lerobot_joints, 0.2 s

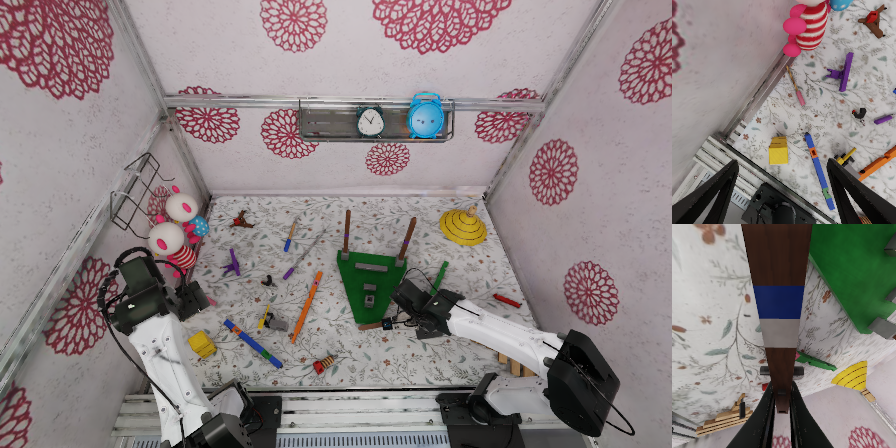R joints 44 81 48 -51 22 -54, 221 -187 73, 36 -22 -91, 93 16 33, 15. L joints 34 62 65 -68 -1 -3, 194 446 208, 34 25 -91, 58 -81 0, 92. Camera -93 83 909, 62 -3 -79, -2 -100 2
{"right_j1.pos": 43.7, "right_j2.pos": 80.6, "right_j3.pos": 48.1, "right_j4.pos": -50.8, "right_j5.pos": 22.4, "right_j6.pos": -54.4, "right_grip.pos": 16, "left_j1.pos": 34.2, "left_j2.pos": 62.5, "left_j3.pos": 65.0, "left_j4.pos": -68.0, "left_j5.pos": -0.9, "left_j6.pos": -2.5, "left_grip.pos": 100}

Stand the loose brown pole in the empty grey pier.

{"right_j1.pos": 48.2, "right_j2.pos": 77.3, "right_j3.pos": 48.6, "right_j4.pos": -40.2, "right_j5.pos": 32.1, "right_j6.pos": -31.8, "right_grip.pos": 0, "left_j1.pos": 34.2, "left_j2.pos": 62.5, "left_j3.pos": 65.0, "left_j4.pos": -68.0, "left_j5.pos": -0.9, "left_j6.pos": -2.5, "left_grip.pos": 100}
